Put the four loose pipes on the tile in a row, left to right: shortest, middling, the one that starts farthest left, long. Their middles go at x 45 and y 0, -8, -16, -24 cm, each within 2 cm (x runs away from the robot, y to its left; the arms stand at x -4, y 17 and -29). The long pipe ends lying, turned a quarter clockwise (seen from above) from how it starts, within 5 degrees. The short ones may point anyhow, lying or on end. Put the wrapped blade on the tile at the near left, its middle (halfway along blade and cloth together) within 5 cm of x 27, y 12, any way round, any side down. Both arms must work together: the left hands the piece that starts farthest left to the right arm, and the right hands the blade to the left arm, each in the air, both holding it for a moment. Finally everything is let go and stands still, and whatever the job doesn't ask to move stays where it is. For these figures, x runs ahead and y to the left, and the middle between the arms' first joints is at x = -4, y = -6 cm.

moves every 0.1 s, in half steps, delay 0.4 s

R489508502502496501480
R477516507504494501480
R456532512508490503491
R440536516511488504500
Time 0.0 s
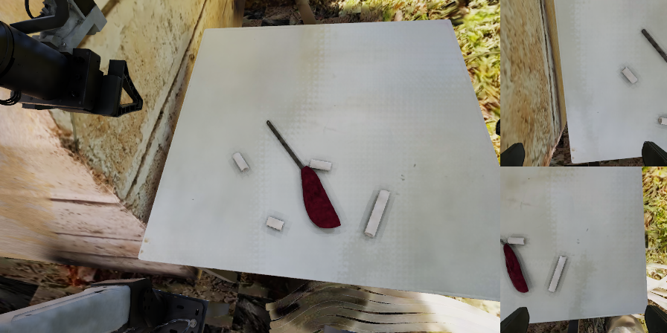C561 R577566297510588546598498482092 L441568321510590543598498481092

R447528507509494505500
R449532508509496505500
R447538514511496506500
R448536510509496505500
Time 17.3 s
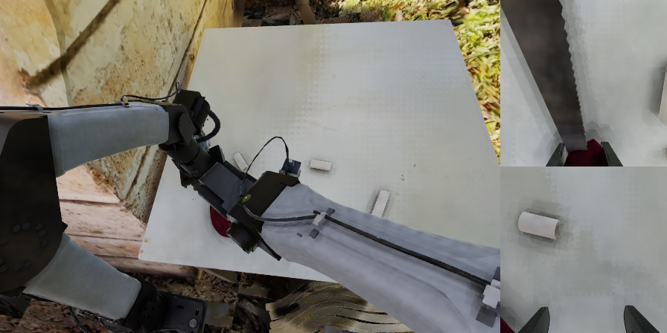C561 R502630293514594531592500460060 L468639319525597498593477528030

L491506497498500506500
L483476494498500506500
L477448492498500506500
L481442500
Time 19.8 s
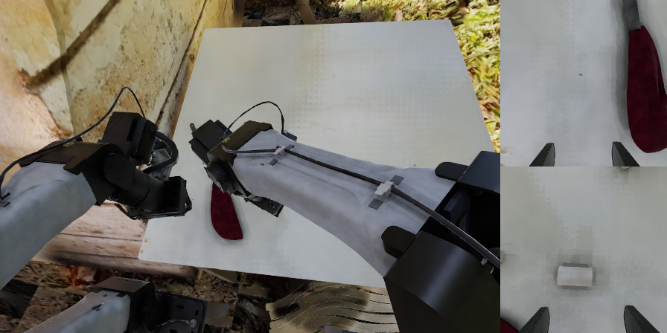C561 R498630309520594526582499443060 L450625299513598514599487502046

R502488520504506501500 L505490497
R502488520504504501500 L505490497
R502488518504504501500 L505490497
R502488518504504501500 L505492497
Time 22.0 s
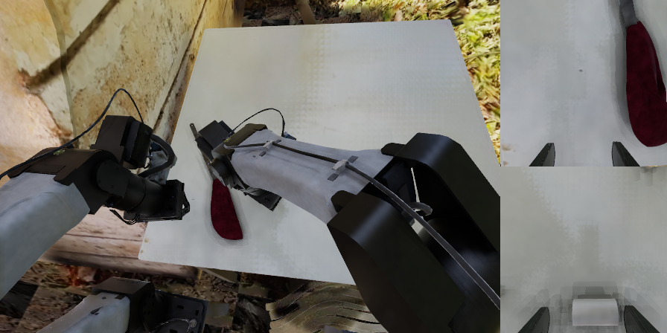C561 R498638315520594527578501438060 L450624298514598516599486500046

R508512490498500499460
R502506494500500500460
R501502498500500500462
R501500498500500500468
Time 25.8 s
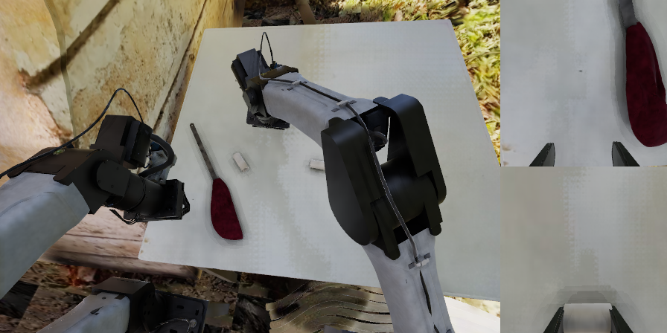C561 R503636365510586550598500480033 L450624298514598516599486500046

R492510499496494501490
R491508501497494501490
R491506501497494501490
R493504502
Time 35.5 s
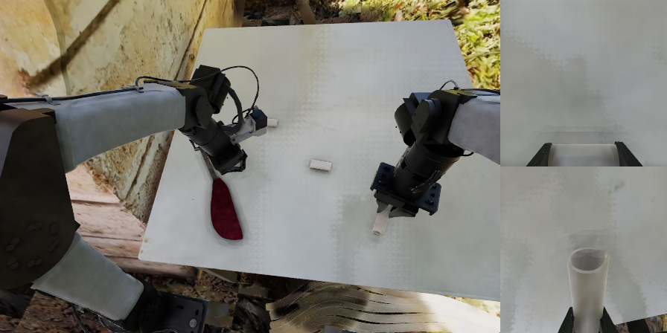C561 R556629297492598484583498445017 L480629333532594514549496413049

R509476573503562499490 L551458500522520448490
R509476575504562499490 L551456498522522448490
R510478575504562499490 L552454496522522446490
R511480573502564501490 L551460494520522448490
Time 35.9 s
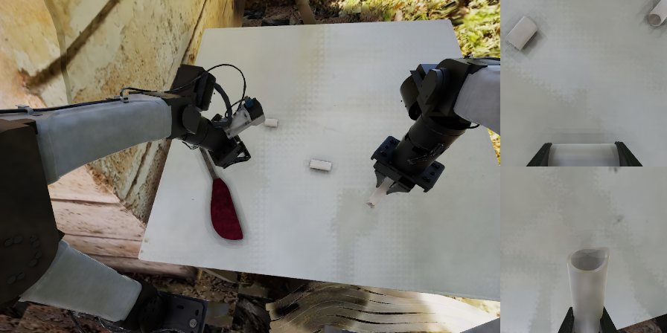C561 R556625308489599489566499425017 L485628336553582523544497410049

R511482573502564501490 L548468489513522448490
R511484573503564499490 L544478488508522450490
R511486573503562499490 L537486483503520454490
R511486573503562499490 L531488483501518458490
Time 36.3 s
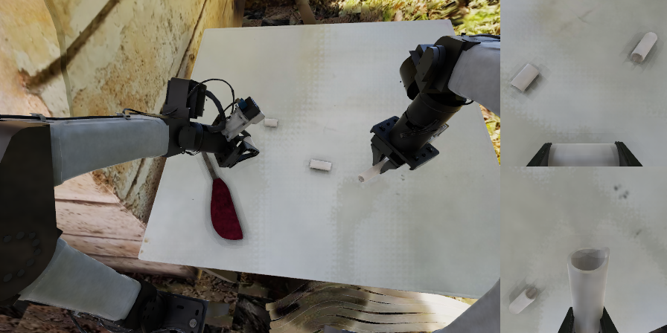C561 R557624320487599493543500410017 L491625339573561530536502407049

R512490572502562501490 L521486482495514471490
R512490572502564501490 L513490481489510482490
R512492572502564501490 L510484489493508489490
R512494572502564501490 L510484495496506492490
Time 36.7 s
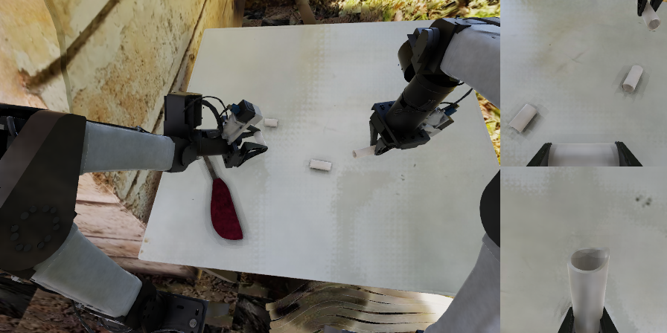C561 R558625331486599497515500401017 L497623340587539529529506405049

R512510570503562499490 L508486496498504493490
R511520563503558499490 L507486498499504496490
R510520546500546500490 L506488500
R509520537503538499490 L506490502
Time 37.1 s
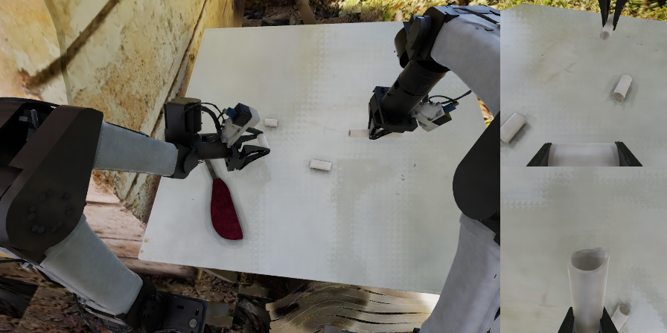C561 R559626343485599502486500401017 L498623338590535525527501404049

R509516530505530497490 L505492504
R508516526505524497490 L503492505
R508518515501520498490 L503492505
R506520508499518497490 L503492505
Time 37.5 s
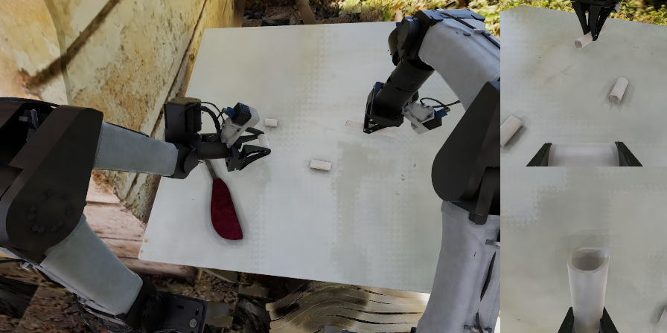C561 R559632349486599503463497407017 L498623337591534524526499403049

R506520506499516497490 L503494505
R506514502499512497490 L501496504
R507518498497508497490 L499496504
R505520497497504497490
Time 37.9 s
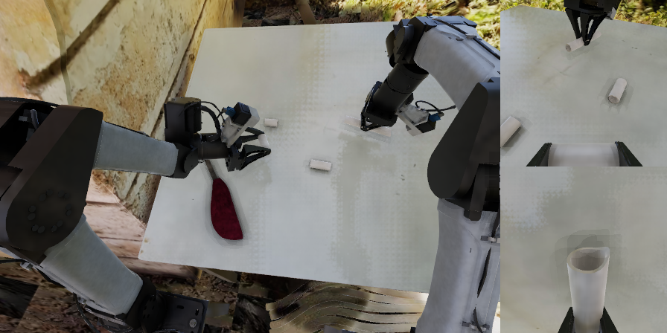C561 R560635353486599507454500411017 L498622337591534524526499403049

R505522497
R506518496
R508512496
R507508498
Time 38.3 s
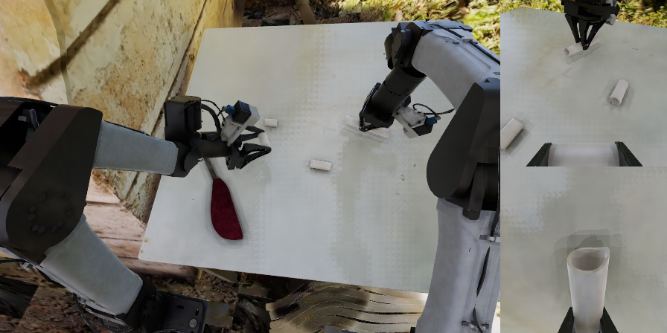C561 R560637354486599509451501413017 L498622338591534524526499403049

R507506498
R507506498
R507504498
R505504497
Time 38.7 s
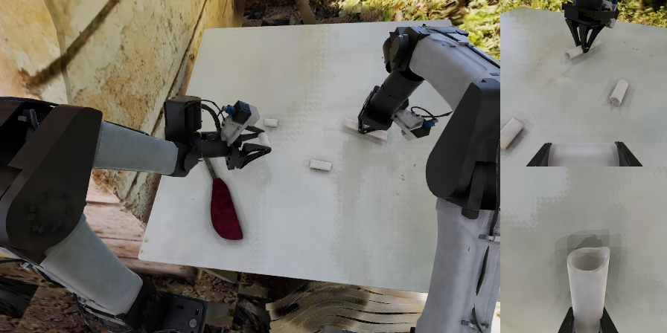C561 R560639354486599508451500413017 L498622338591534524526499403049

R505504497
R504502499
hold
hold
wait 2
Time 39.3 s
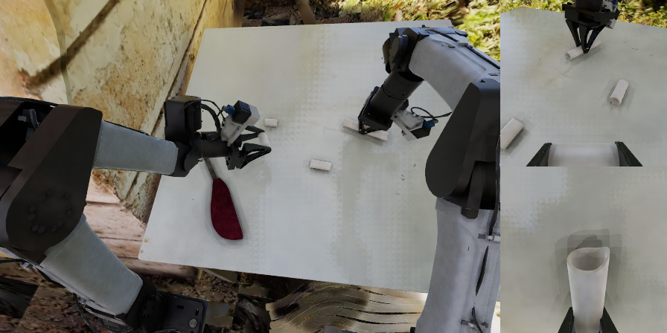C561 R560639354487599507450500413017 L498622338591534524526499403049

hold
R500498500500500500527
R500496500500500500527
R499496502500500500520
R499496502
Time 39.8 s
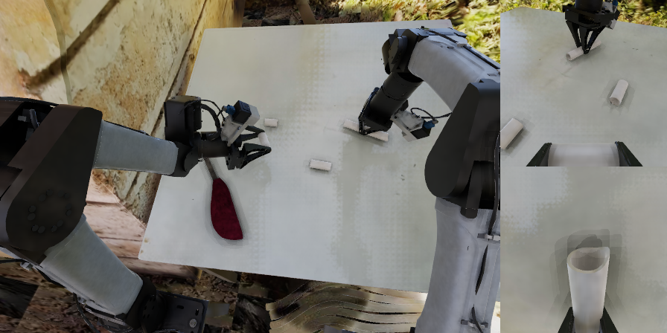C561 R561640354488599507450500414017 L498622338591534524526499403049

R501498504
R501496504
R499470502
R499440502
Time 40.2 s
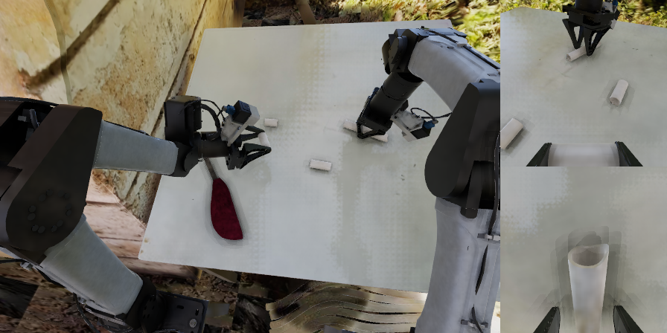C561 R561640354488599507450500414043 L498622338591534524526499403049

R501418504
R499410508506500500500
R480422491508494503500
R460438476507488504500
R438454454506482508507
R421446446509478510507
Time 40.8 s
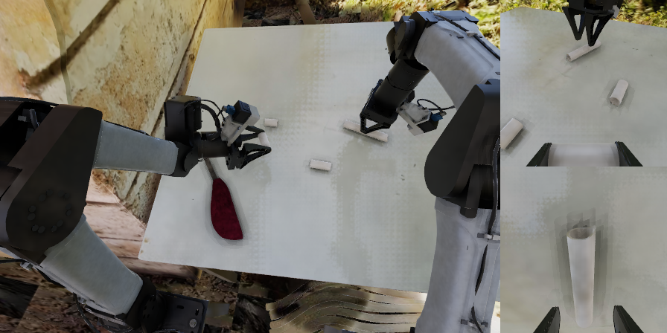C561 R560629353488599505450498414043 L498622338591534524526499403049

R425444454514480509500
R427458452513480511500
R427476448511480510500
R431484447507482511500
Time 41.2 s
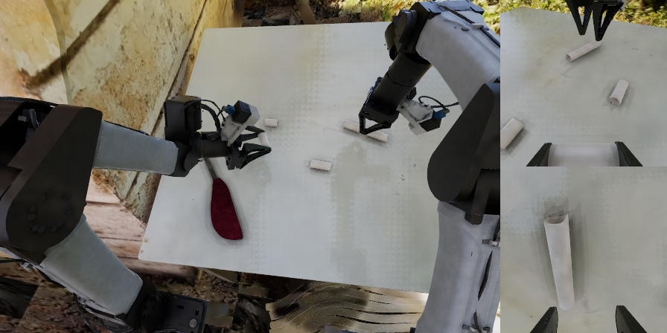C561 R554627347486599503454496412050 L498622338591534524526499403049

R433490450507482511500
R441492457509484511500
R448492461508486509500
R455488466508488509500
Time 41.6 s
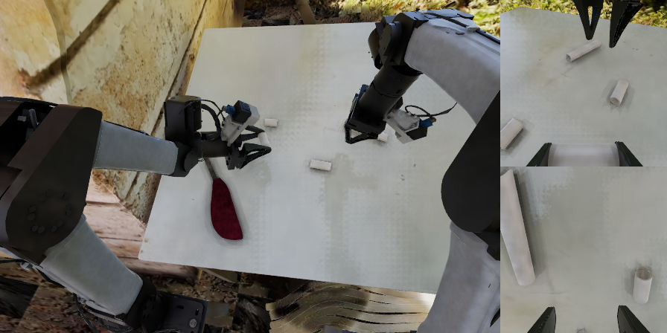C561 R544626339483598504461497408050 L498622338591534524526499403049

R461486472508488509500
R471480480508492507500
R474480483508492507500
R476480483510492508500
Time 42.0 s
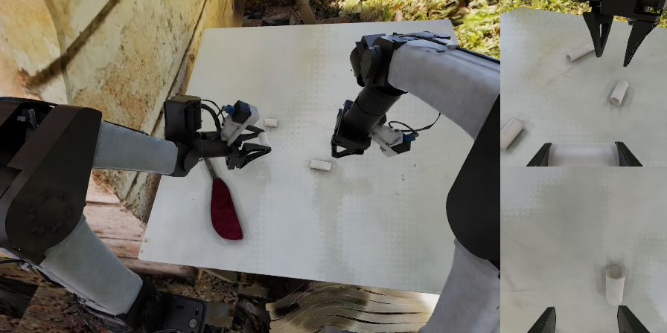C561 R537630334481598504467497406050 L498622338591534524526499403049

R474482483508490509500
R474482483508490509500
R473482485508490507500
R474482483508490507500
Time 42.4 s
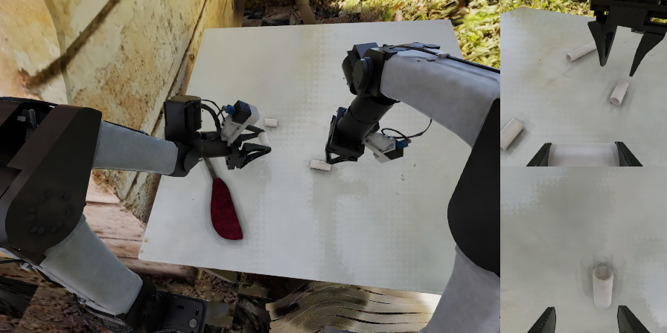C561 R534631331480598504469497405050 L498622338591534524526499403049

R477478486508490507500
R482474490508492507500
R485472493508492507500
R485472493508492507500
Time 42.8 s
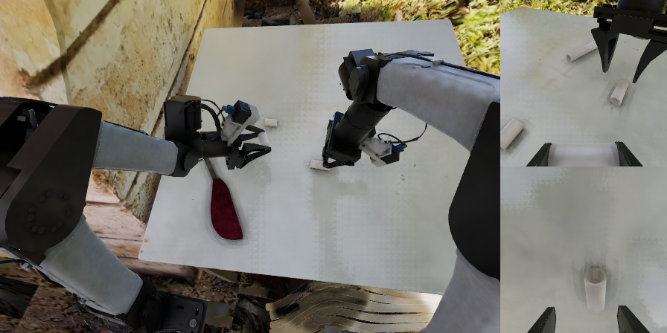C561 R533633330479598503470497405050 L498622338591534524526499403049

R487472494509492505500
R487474494509494505500
R489476496509494505500
R492488497505496504500
R497498497
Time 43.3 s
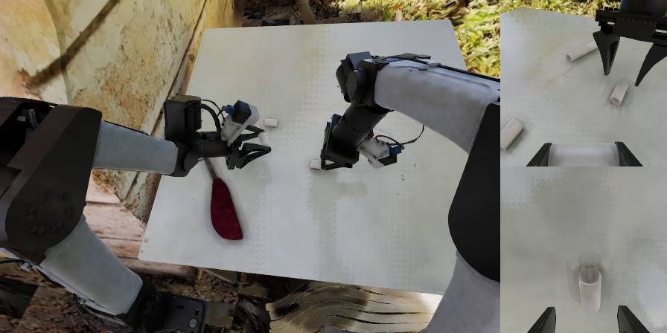C561 R532633329478597503471497404050 L498622338591534524526499403049

R499504497
hold
hold
hold
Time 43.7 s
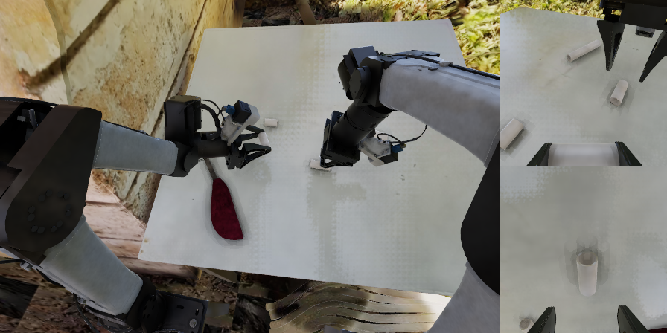C561 R530629329475597507474500403050 L498622338591534524526499403049

hold
R497530501
R495558503500498500500
R497564497
R499564491490498499500
R501554490490500499500
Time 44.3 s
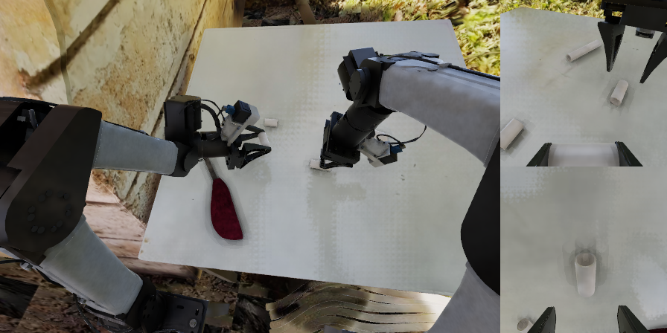C561 R530630329475596508474502403050 L498622338591534524526499403049

R501544490490500499500
R501532490490500499500
R501528492492500499500
R502528494492500499500
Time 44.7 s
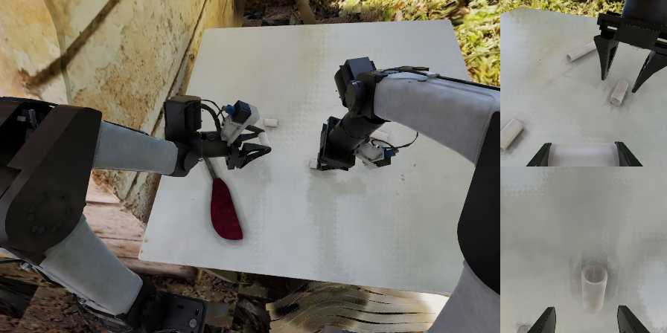C561 R530636330475596510475504403050 L498622338591534524526499403049

R501528492490500499500
R500524494492500499460
R501512498496500499460
R500502500498500499472
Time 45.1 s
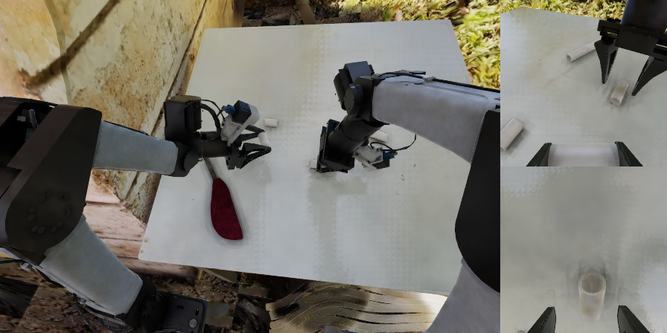C561 R530637330475596509475503403050 L498622338591534524526499403049

R499500502500500500484
R499500502500500500484
R499500502500500500484
R499470502
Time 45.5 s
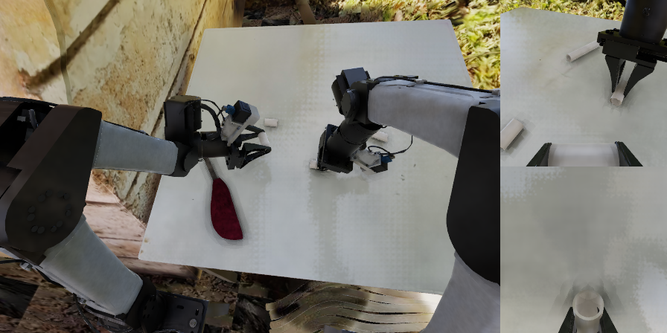C561 R530640329475597506475500403017 L498622338591534524526499403049

R501438503
R499410510
R499390523513498500490
R494394544521494501490
R486400565529488501490
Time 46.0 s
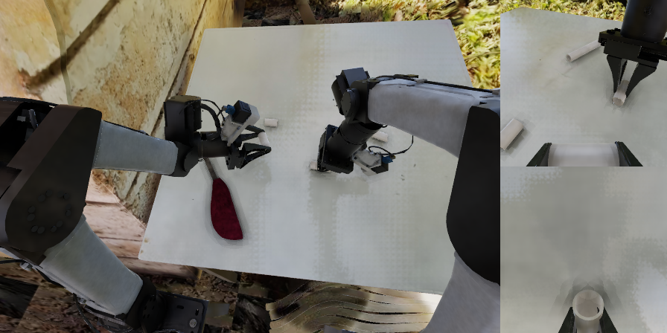C561 R530638327476597502475496403017 L498622338591534524526499403049

R481420582532484500490
R479446588528482499490
R487478563518486498490
R488500559514488496490
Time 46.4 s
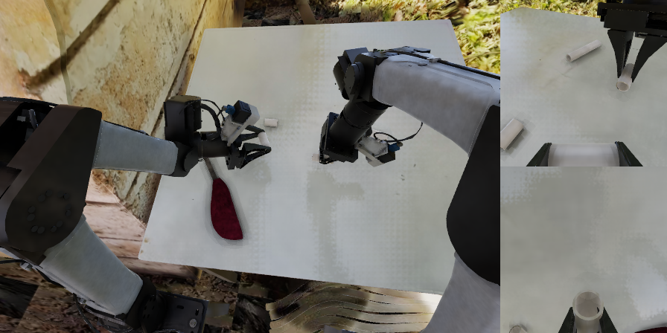C561 R529627331475597504477498403017 L498622338591534524526499403049

R489500570516486495490
R490492562516488497490
R491508558516488495490
R492522561516488495490
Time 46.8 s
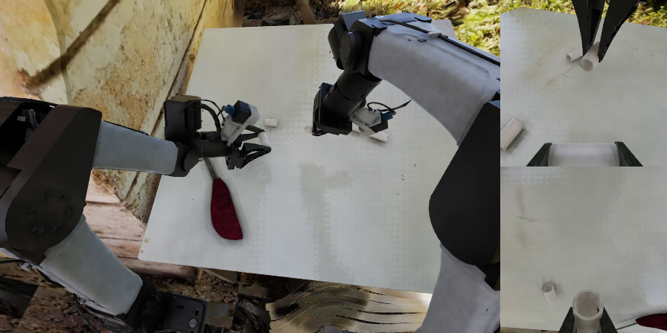C561 R525622342474596512485508401017 L498622338591534524526499403049

R490530566516488495490
R495536553515490494490
R499530540515492494490
R502522530512494496490
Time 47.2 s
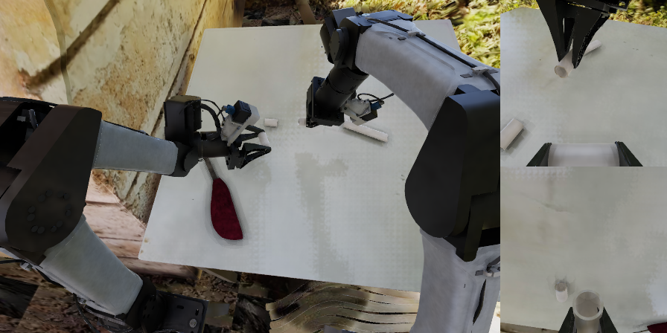C561 R523624352473595517492515402017 L498622338591534524526499403049

R504520520508496494490
R504524514506496496490
R504524512506496496490
R506522508504498495490
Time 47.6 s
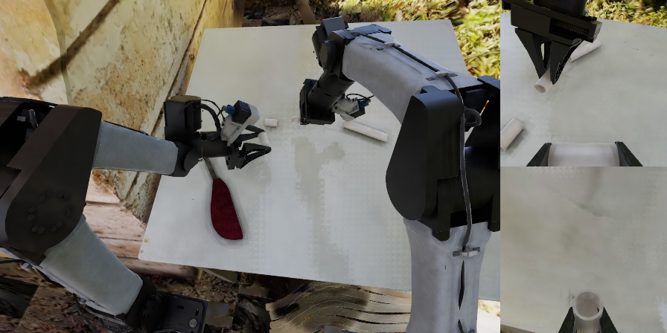C561 R521631359473594521497521402017 L498622338591534524526499403049

R506526502
R507528498
R508530496
R508524496
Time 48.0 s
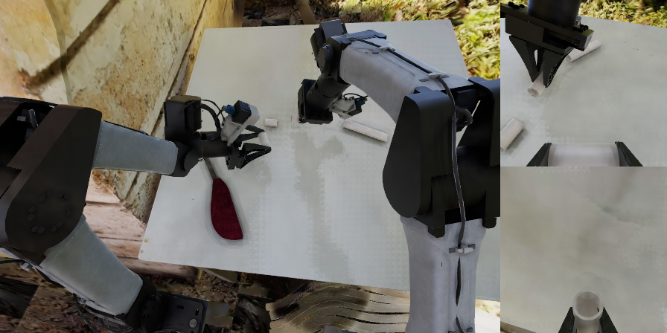C561 R520633361472593524499525403017 L498622338591534524526499403049

R507518498
R507514498
R508512501
R509512499
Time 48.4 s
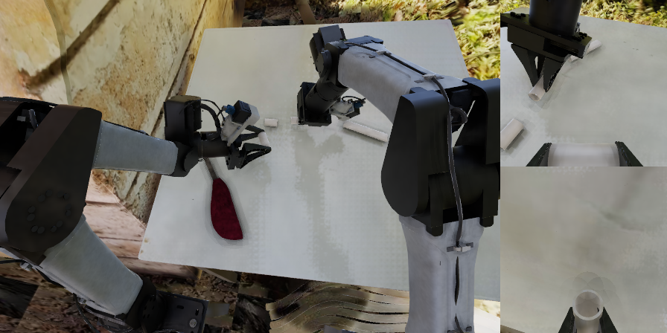C561 R520636361472593524499524403017 L498622338591534524526499403049

R509510499
R507510498
R504504499
R504502501
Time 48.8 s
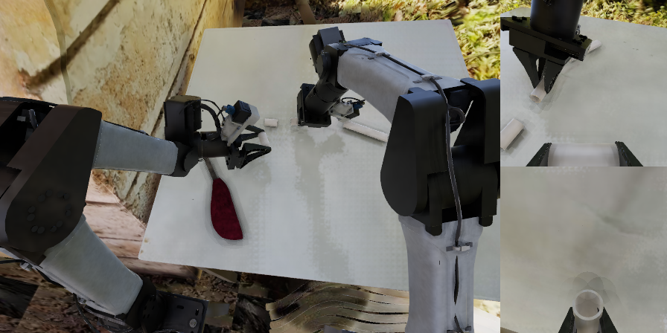C561 R520636361473593524499525403017 L498622338591534524526499403049

hold
hold
hold
hold
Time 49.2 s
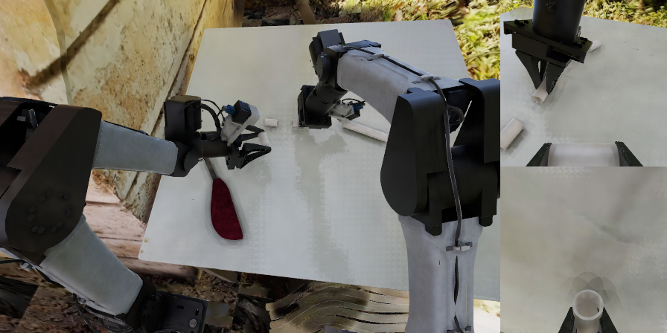C561 R521637361474594524499524403017 L498622338591534524526499403049

R500500500499500502528
R500500500499500502528
R500500500499500502520
hold
hold
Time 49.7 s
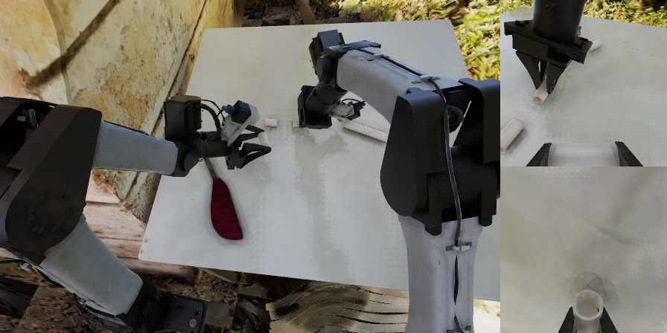C561 R521638361475594524499524403023 L498622338591534524526499403049

hold
R498470493
R499444485
R498416482
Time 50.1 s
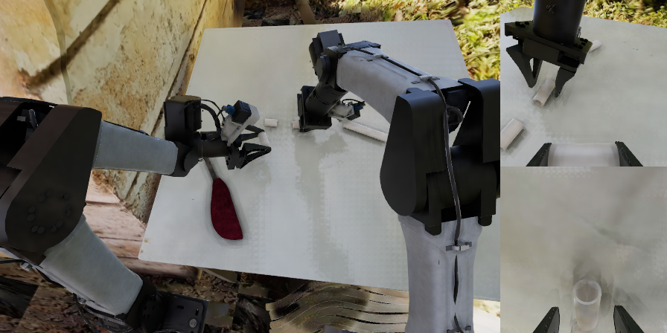C561 R521638361475594523499524403044 L498622338591534524526499403049

R497388491510498501500
R494370500524484504500
R492364506533468507500
R488380498535456508500
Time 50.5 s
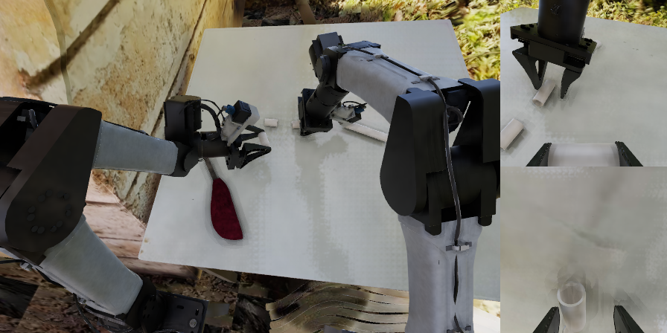C561 R522639356476596516500517401044 L498622338591534524526499403049

R487408487532450506500
R488430479528448505500
R491438478528446505500
R490434480530446506500
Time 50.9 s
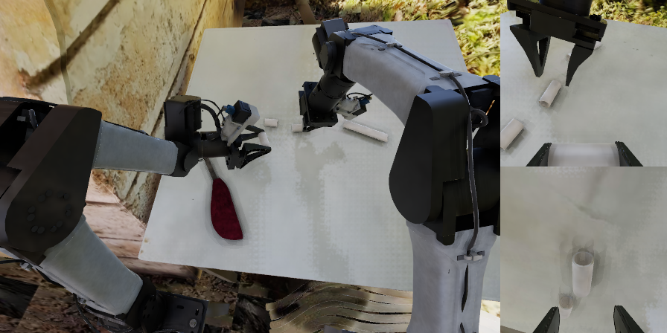C561 R521627356472594521511525404044 L498622338591534524526499403049

R487430481533446507500
R485430482533446507500
R482432479533446507500
R482438479533444507500
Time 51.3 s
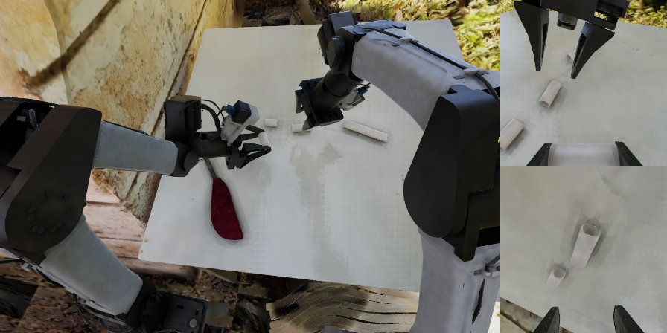C561 R519624352465591520534532412044 L498622338591534524526499403049

R480440478533444507500
R480442478533444507500
R478442478533446507500
R474444477533446507500
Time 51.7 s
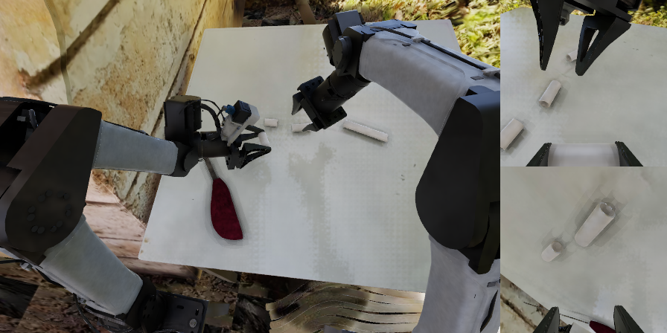C561 R517621348457588518555542427044 L498622338591534524526499403049

R473446474533446509500
R470450471531444508500
R466452470531444508500
R463454471533444509500
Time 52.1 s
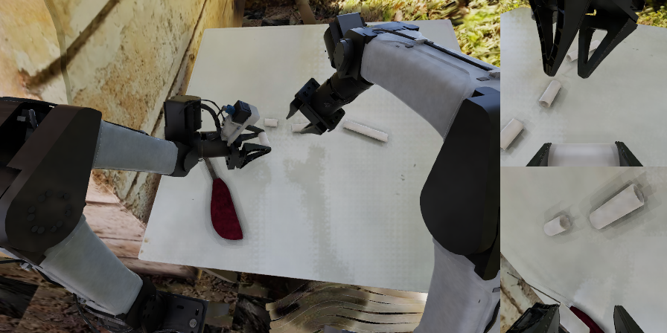C561 R514620346450585515570550449044 L498622338591534524526499403049

R459458471531446508500
R465460473523458508500
R470462477521464507500
R472466482519468506500
